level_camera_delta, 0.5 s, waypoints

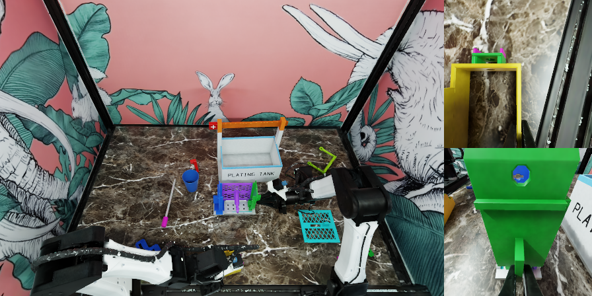R 153 836 450, -97 26 -1, -1 0 100, 7. L 8 869 202, 48 87 14, 28 0 -96, 4. Camera 887, 1 76 64, 100 -1 0

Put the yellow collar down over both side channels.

R500500500500500500493 L501482500500500500496
